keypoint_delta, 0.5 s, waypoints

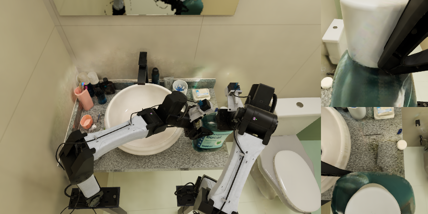R 231 602 347, -7 83 55, 100 7 3, 41. L 189 664 353, 92 38 2, 6 -9 -99, 70. Camera 940, 1 84 55, 100 -1 0

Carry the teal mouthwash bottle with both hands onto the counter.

R516567504512486520491478527 L520571503508486565506470484
